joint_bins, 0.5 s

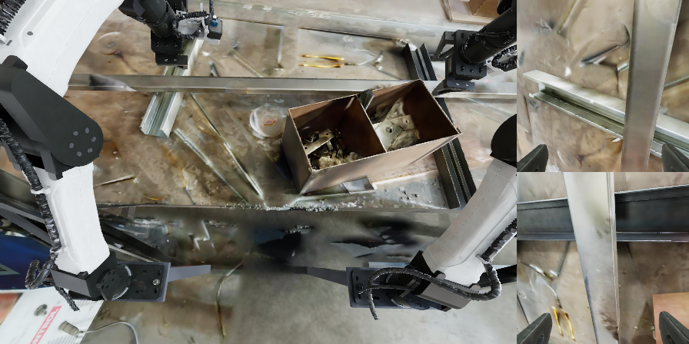R joints -17 133 131 -73 -6 78, 493 -442 125, 28 2 -96, -96 8 -28, 89. L joints -13 132 136 -68 -3 78, 529 193 166, 43 -5 -90, -90 0 -43, 90. Camera 49 -3 551, 37 1 -93, 2 -100 0

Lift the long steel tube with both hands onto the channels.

118 107 139 110 120 121 255 129 108 143 102 127 130 255
